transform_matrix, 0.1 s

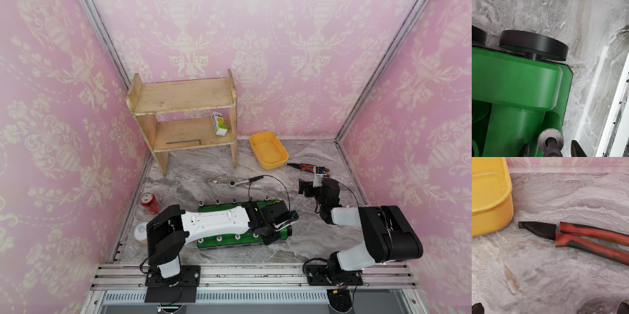R 380 -289 89, 90 3 -44, 2 -100 -2, 95. L 130 -77 115, 13 -38 -91, -95 -32 0, 31. Camera -122 66 885, 63 0 -77, 0 -100 0
right matrix: 0.440 0.024 0.898 0.380 -0.008 -1.000 0.030 -0.289 0.898 -0.020 -0.440 0.089; gripper: 0.095
left matrix: 0.294 -0.947 0.128 0.130 -0.866 -0.321 -0.383 -0.077 0.404 0.002 -0.915 0.115; gripper: 0.031

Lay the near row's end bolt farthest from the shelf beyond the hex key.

left matrix: 0.293 -0.947 0.132 0.131 -0.861 -0.321 -0.394 -0.079 0.415 0.002 -0.910 0.117; gripper: 0.030
